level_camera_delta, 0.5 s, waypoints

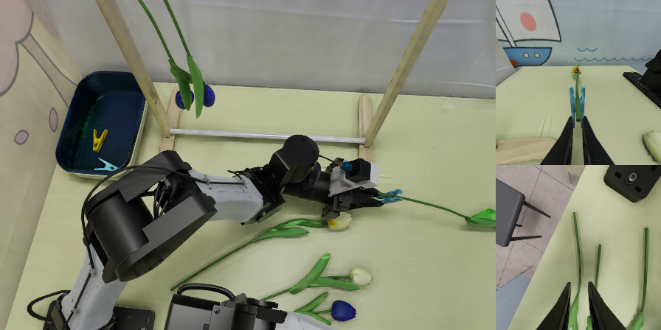R -67 655 -44, -21 97 -10, -40 1 92, 25. L 193 647 186, 96 20 -17, -17 -2 -98, 14. Camera 715, -6 93 37, 100 6 0

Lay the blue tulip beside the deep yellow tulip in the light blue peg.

R508536503499501500501 L500500500500500500494
